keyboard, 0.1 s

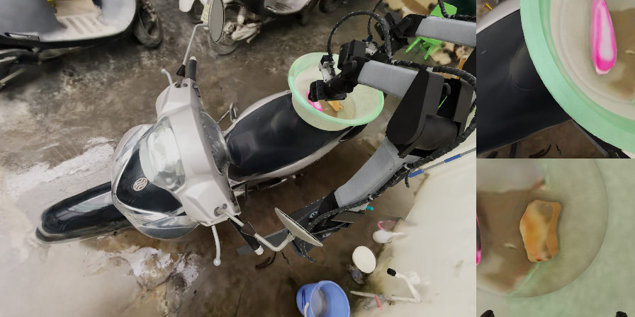R 677 565 746, 6 99 10, 97 -8 22, 78. L 433 551 568, 11 89 44, 97 -19 13, 68. Camera 1621, 21 87 44, 97 -23 0

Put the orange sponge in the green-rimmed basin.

R> f1 x1
